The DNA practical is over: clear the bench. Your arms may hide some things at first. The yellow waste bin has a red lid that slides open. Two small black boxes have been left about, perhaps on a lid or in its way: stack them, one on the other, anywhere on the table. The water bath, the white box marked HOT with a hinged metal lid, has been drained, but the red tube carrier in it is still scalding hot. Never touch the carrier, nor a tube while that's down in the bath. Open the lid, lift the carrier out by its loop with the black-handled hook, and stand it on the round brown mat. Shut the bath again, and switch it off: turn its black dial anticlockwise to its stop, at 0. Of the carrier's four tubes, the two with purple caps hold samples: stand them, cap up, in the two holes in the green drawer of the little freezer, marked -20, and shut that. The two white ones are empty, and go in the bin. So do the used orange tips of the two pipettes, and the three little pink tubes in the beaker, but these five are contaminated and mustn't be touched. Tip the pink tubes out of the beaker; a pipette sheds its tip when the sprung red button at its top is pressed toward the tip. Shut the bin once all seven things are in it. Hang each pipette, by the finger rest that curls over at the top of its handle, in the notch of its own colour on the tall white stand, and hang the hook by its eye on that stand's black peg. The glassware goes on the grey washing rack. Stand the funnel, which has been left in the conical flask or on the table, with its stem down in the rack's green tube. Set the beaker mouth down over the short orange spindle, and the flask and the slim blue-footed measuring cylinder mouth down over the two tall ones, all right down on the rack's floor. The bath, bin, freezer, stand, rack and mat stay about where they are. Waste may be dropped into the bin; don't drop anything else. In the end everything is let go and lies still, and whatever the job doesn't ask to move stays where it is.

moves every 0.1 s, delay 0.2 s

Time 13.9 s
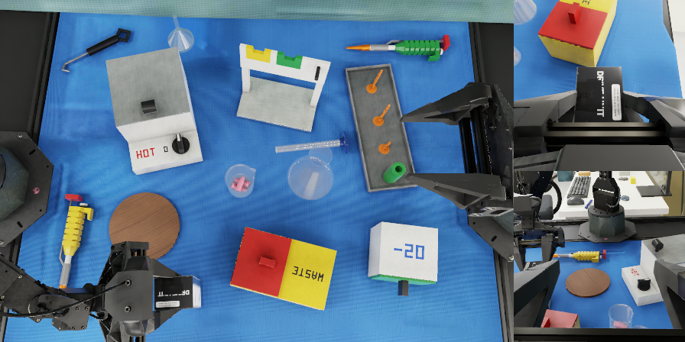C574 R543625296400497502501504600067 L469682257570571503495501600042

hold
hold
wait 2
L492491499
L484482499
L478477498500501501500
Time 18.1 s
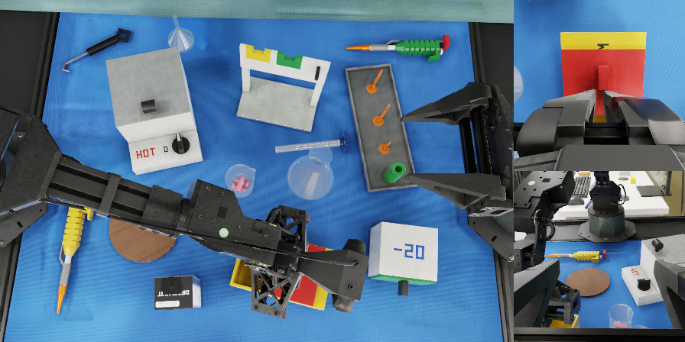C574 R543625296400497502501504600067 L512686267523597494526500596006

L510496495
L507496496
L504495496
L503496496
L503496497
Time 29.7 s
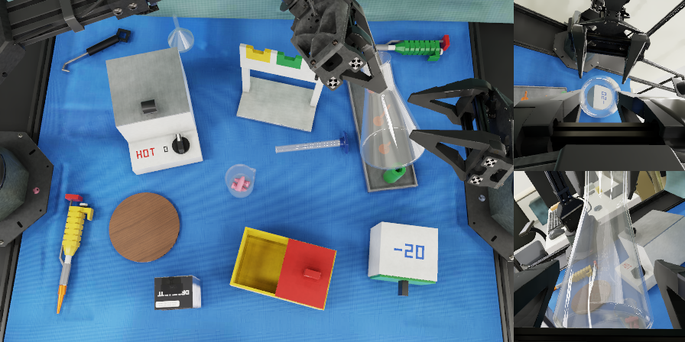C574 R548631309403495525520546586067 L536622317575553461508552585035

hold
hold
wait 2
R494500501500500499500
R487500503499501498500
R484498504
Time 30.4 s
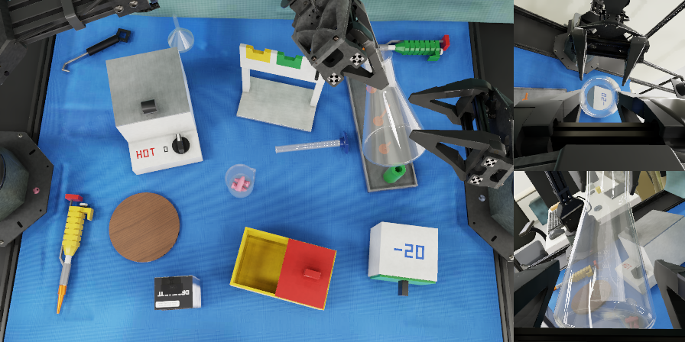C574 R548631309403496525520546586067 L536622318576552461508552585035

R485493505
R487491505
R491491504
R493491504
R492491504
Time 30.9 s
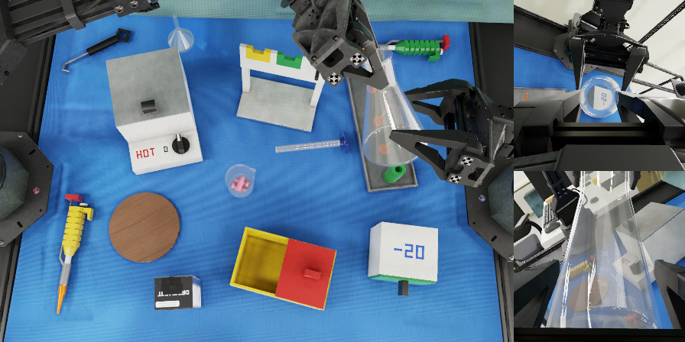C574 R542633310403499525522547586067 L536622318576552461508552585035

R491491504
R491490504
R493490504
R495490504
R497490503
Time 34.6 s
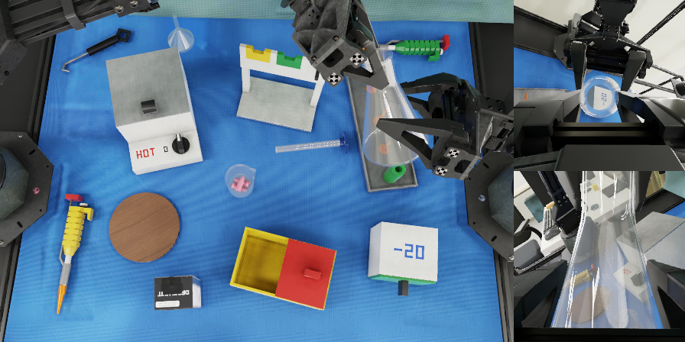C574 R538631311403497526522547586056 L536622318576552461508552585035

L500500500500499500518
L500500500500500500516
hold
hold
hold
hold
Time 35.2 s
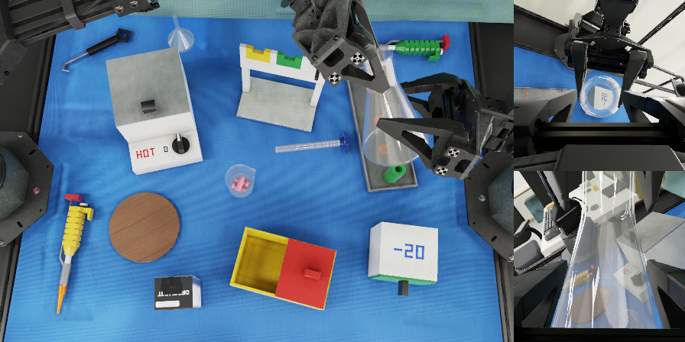C574 R538631311404497526522547586056 L536622318576552461507552585052

L488492505
L477485510
L466479515501498500500
L461477518501495500500
L471484512501496500500
L469493506501496503500
L464501504501496505500
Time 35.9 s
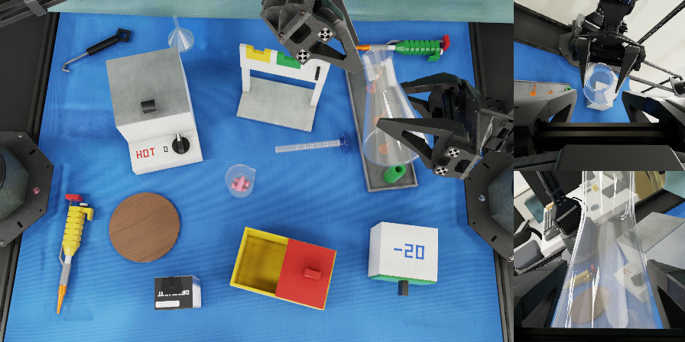C574 R538631311404497526522547586056 L526616322577553463506551586052

L457502504502495506500
L470501505501495504500
R501502504495501499490 L470504504501495504500
R503504507489503499490 L465508503501495504500
R504505510486504499490 L458508504501494505500
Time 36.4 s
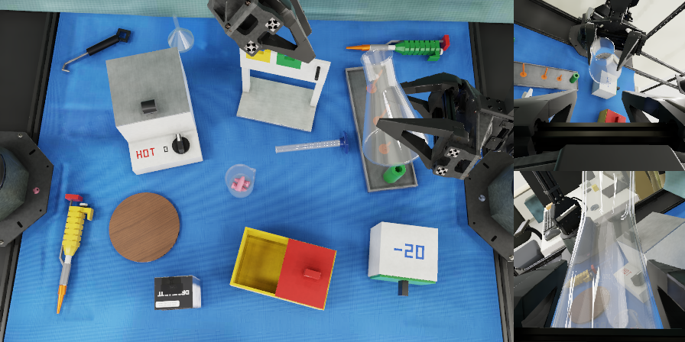C574 R538631311403498526522547585056 L512615324576557469499550587052

R503502508490503500490 L470506505501495503500
R503501509490503499490 L470508504501494503500
R503501510489504498490 L466510504500493504500
R504502512486504498490 L459510504501493504500
R502501509490503499490 L471509505500495503500
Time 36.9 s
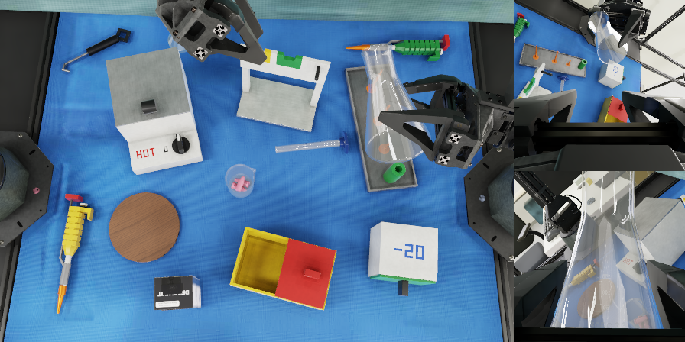C574 R539633314405504530526560576056 L498616324575561475491548588052

R503501509491503498490 L471511504500494503500
R503500508489503498490 L467513503500493504500
R504500510486504497490 L460514503501492504500
R503500508490503498490 L473513504500494503500
R504499507490503498490 L472514504500494503500
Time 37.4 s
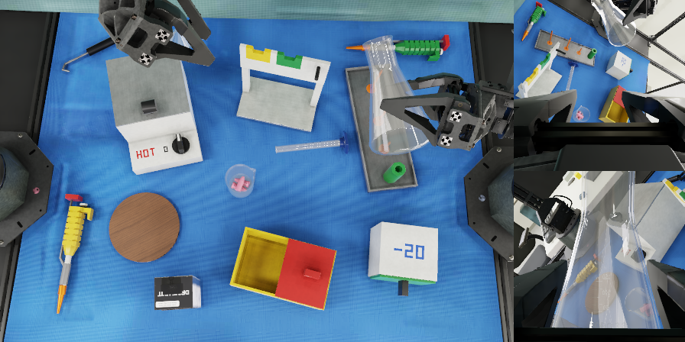C574 R541634318406512532531572562056 L483618325575563482482546587052

R504500507488503498490 L468516504500493503500
R505500508486503498490 L461516504500491503500
R503499507490502499490 L473514504499493503500
R503499506490502498490 L473516503499493504500
R503499507489503498490 L469519502500493504500
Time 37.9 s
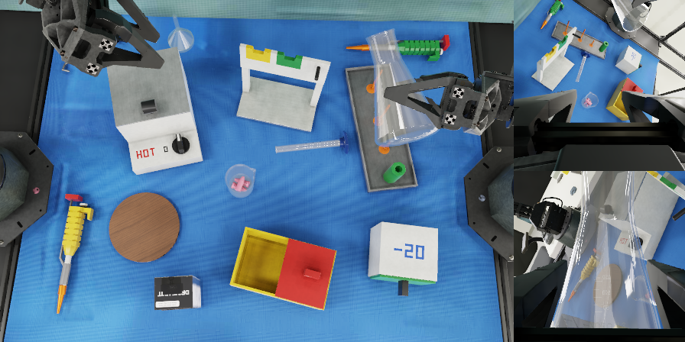C574 R543635321408521533536580547056 L468620325576564491474543586052

R504501508486503498490 L461520502500492504500
R503499506490502499490 L473517503499494504500
R503500507487503499490 L488514504498496504500
R503501509483504499490 L498513503498498503500
R503503512479506498490 L501512503498499503500
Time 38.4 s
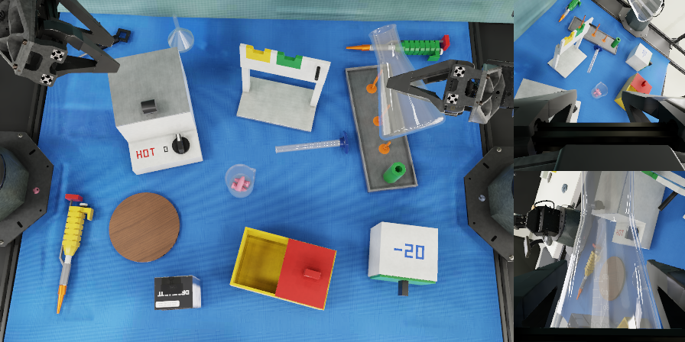C574 R544635323410530533540586532056 L456622326576565499466541585052

R503504513478507498490 L501511503498499503500
R503506512477506498490 L502510503498499503500
R502506512477506498490 L502509503498499502500
R502506513477507499490 L501506502
R501506513478507499490 L501503501
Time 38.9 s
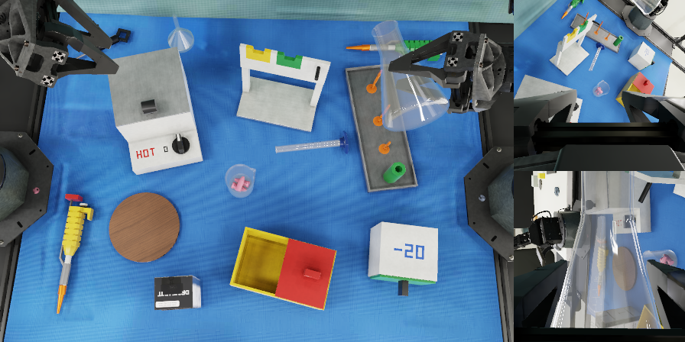C574 R546637328414541529543590500056 L455624326575566499464541584052

R501508512478506499490
R501507513477506500490
R502507514477507500490
R503508514477507501490
R502508514477506501490
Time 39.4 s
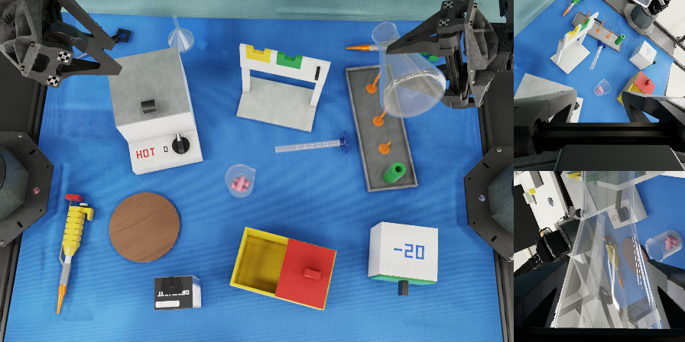C574 R547641334417552523543584466056 L455625326574567499464542583052

R502508514477506501490
R503508515477506501490
R503508516477507502490
R504507517477507502490
R504507517477506502490
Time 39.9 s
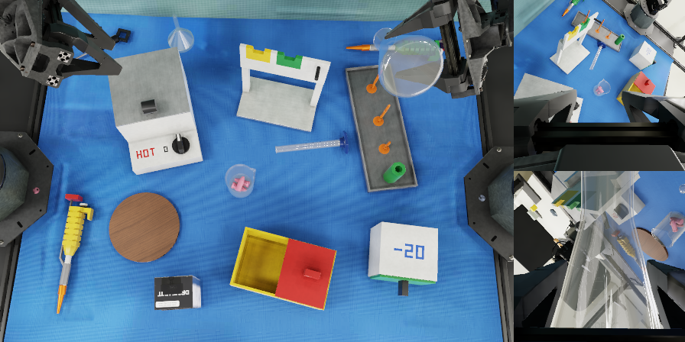C574 R549647341419558512538566435056 L455625326574567499464542583052

R505508518477506503490
R505509519477506503490
R505509519477506504490
R505510518477506504490
R504510514478505504490
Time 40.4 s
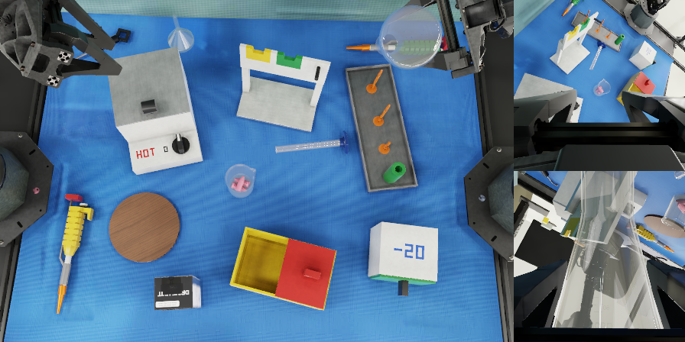C574 R552652350419559500529541413056 L455626326574567499464542583052

R503510510481505504490
R502508507484504503490
R501506504487503503490
R500504502490502503490
R499503501491503503490
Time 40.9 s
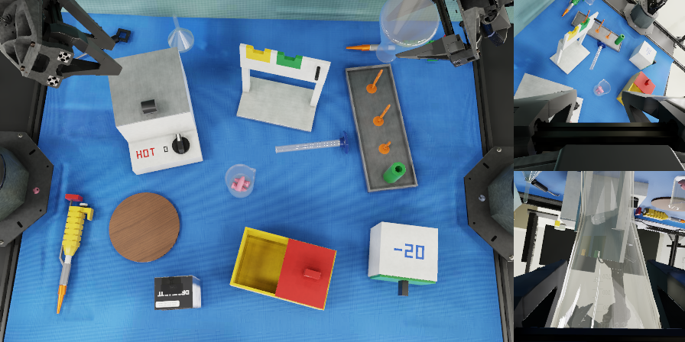C574 R554659355417555490522515404056 L455626326574567499464542583052

R499502500492503503490
R499502500492502503490
R500503500491502503490
R500500500494502503490
R499496500496502502490
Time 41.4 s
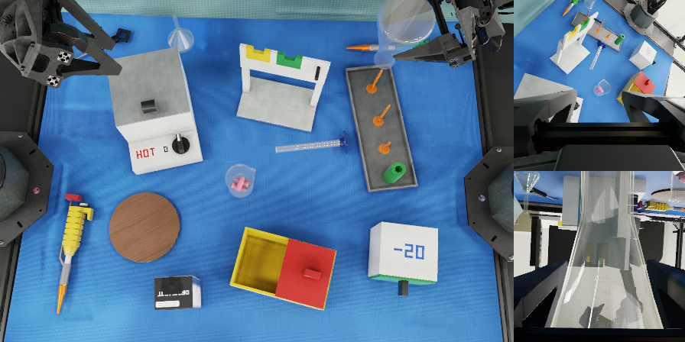C574 R554663356416553486519504402056 L455626326574567499464542583052

R499495499498501502490
R499495499
R499495499
R499494499
R499495500
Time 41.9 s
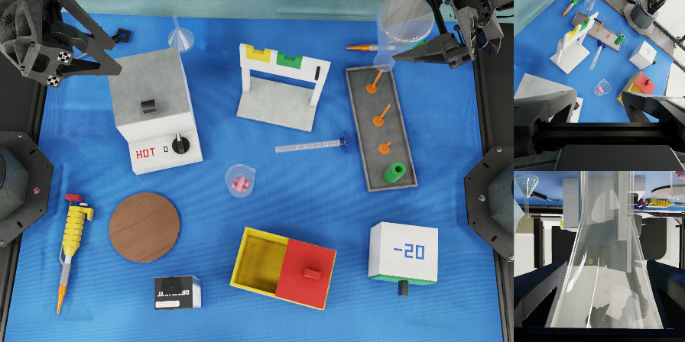C574 R554664356416552485518500402056 L455626326574567499464542583052

R500496500
R500497500
hold
hold
hold
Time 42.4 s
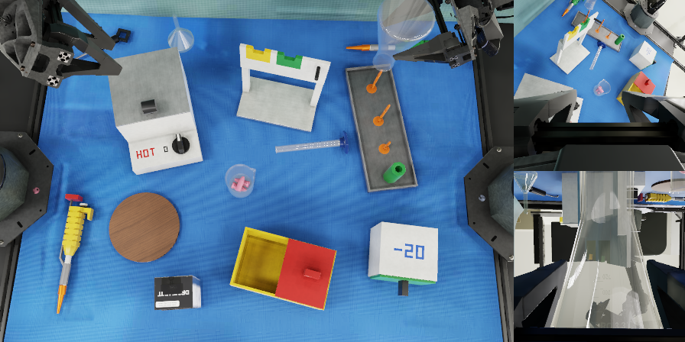C574 R554663356415551485518500402056 L455626326574567499464542583052

R500506499
R501513498500500502490
R501522498
R502530497
R502534497
R502535497497500499490
R502525496497500499490
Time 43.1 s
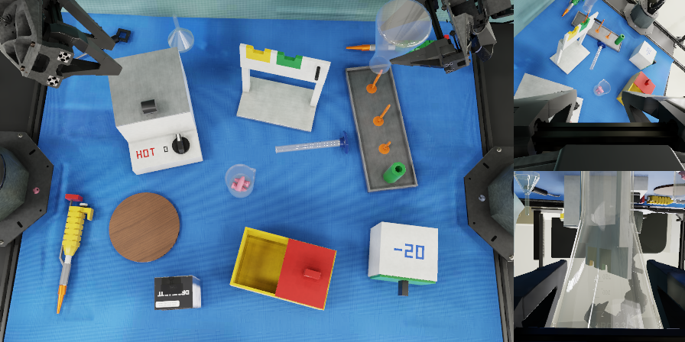C574 R554668356414549486518503402056 L455626326574567499464542583052

R501523496
R501523495
R501524496
R502518495
R502516495
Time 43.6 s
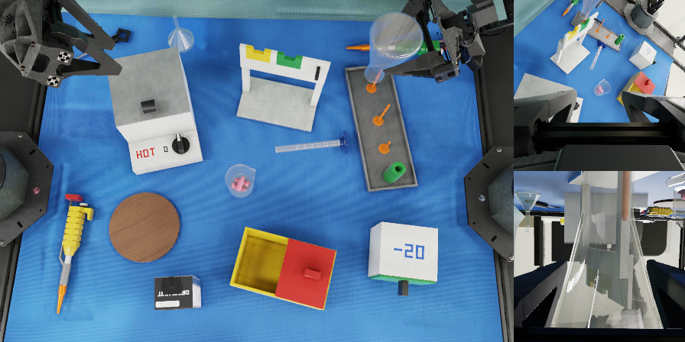C574 R554677357414548486518502402056 L455626326574567499464542583052

R502514495
R502515495
R502515494
R502515494
R502515494
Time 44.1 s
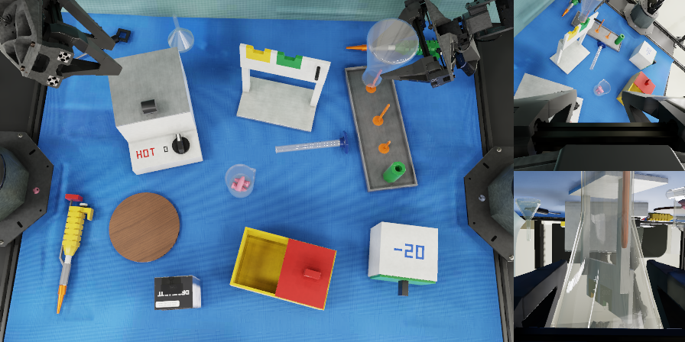C574 R554681357414548486518502402056 L455626326574567499464542583052

R502513494
R502510494
R502508494
R502507494
R502506494
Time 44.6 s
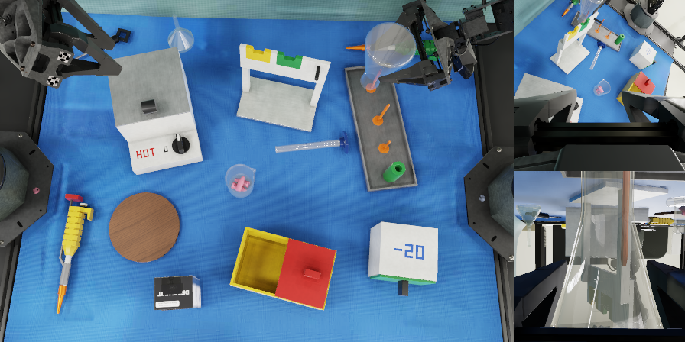C574 R554684357414548486517502402056 L455626326574567499464542583052

R502506494
R502505495
R501503497
R501502498
hold
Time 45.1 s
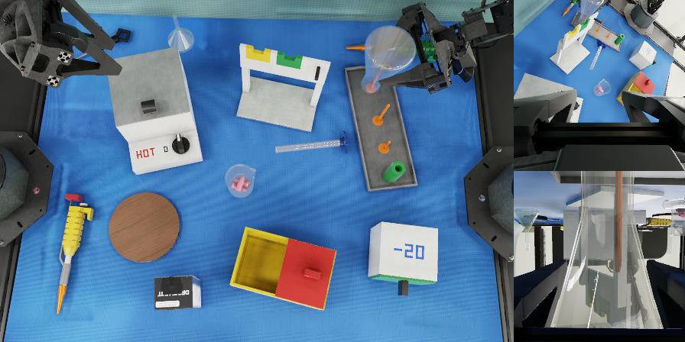C574 R554685356414549485517500402056 L455626326574567499464542583052

hold
R500501499500500499514
R500501499500500499513
R500500500500500500511
hold
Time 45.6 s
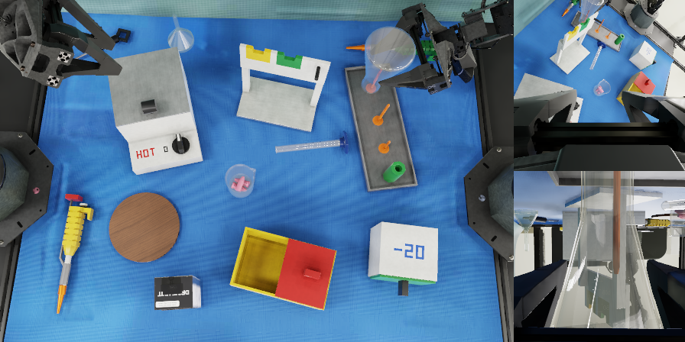C574 R554686356414549485518500402061 L455626326574567499464542583052

hold
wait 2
R510493503
R521487505
R529479509501500498500
R531474510503501496500
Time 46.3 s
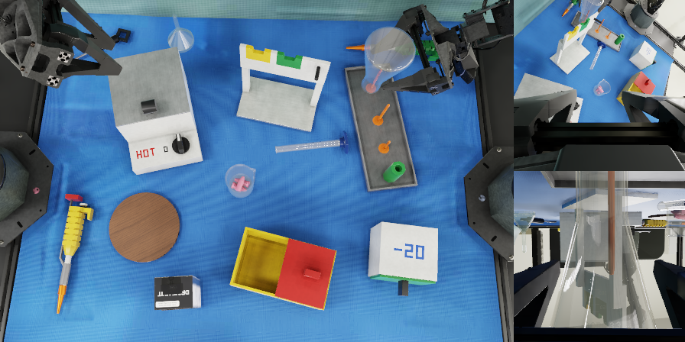C574 R556685355414549484518499402067 L455626326574567499464542583052

R529464510505500490500
R528456509506500485500
R511453503507499482464
R495455496508499481464
R479465487508497483476
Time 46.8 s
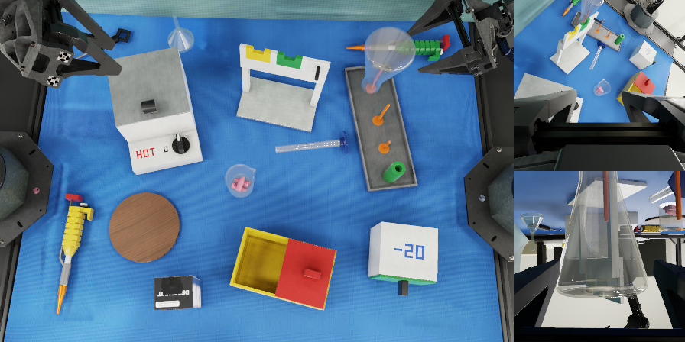C574 R569672357421560485516497401061 L455626326574567499464542583052

R470474482508496485494
R474482486507497489500
R473489484507498490500
R472493482507500489500
R473494483507499491500
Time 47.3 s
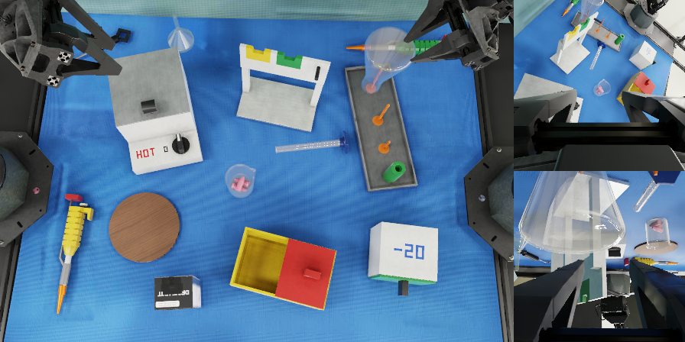C574 R561661350439578487518498402032 L455626326574567499464542583052

R474498481508499492500
R474503480508501491500
R477503483508500493500
R478508480507500494500
R479513480507503494500
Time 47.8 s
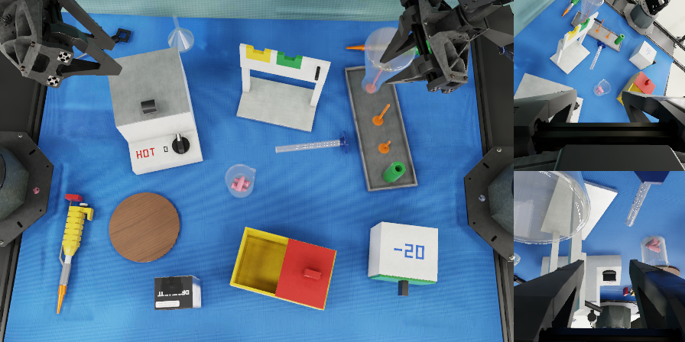C574 R550662340453588493517501401032 L455626326574567499464542583052

R482513481506502495500
R482518478506500496500
R483523479506501496500
R481526477506500496500
R480529477506499496500
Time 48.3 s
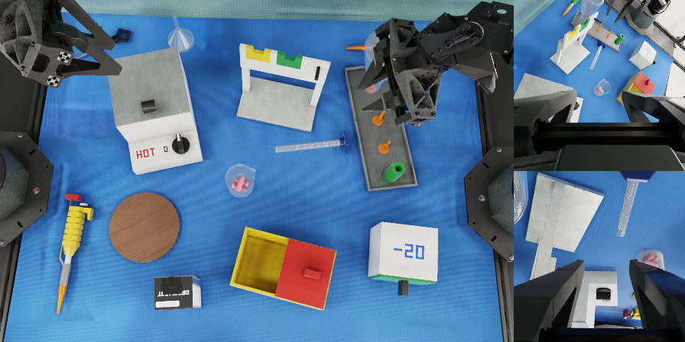C574 R542667331460592501512506401032 L455626326574567499464542583052

R479531480506499497500
R480531482506499497500
R484523486504499498500
R486520494504499498500
R487519500503500498500
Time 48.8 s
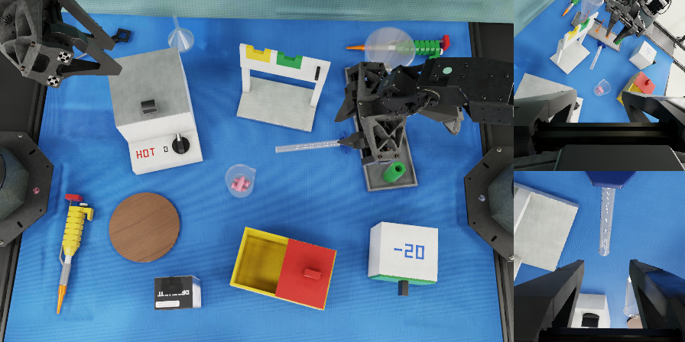C574 R534679322466594508511512401032 L455626326574567499464542583052

R486517502503500499500
R485513502503500500500
R486509502503500501500
R487506502
R487505501502499501500
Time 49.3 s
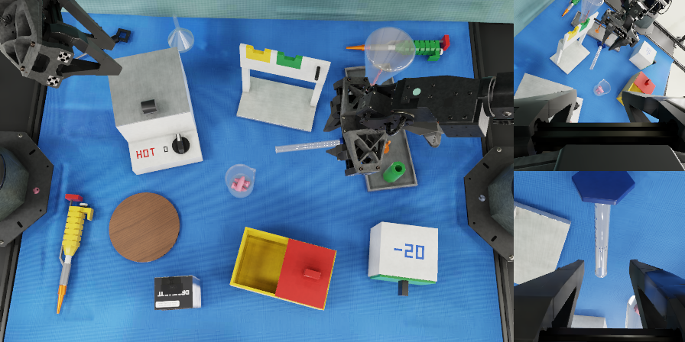C574 R532688322470595511509515402032 L455626326574567499464542583052

R488505500502499500500
R488504501
R488504501502500501500
R490502501
R491500500
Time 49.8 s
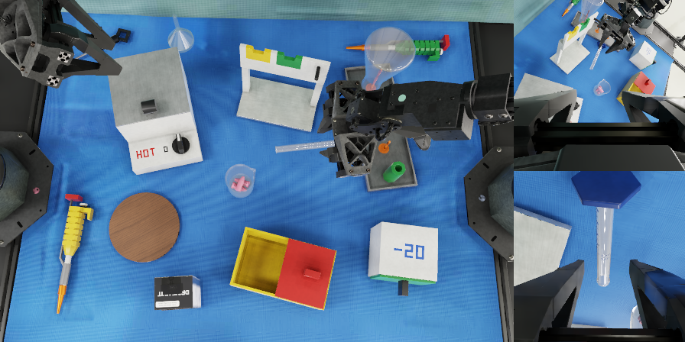C574 R529691323472595513508516402032 L455626326574567499464542583052

R492498500
R493497499
R492497499
R492497499
R494498499
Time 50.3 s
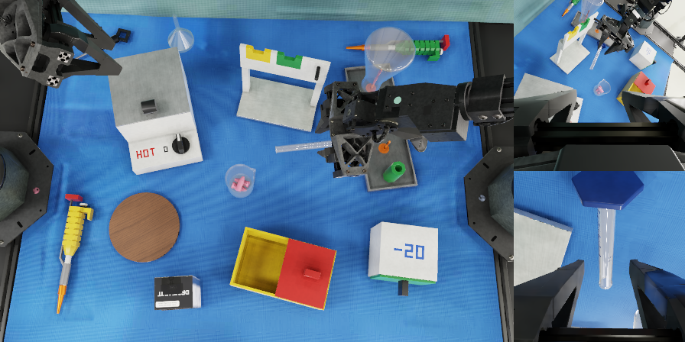C574 R529692323472595514508517402032 L455626326574567499464542583052

R497499500
R498499500
hold
hold
hold
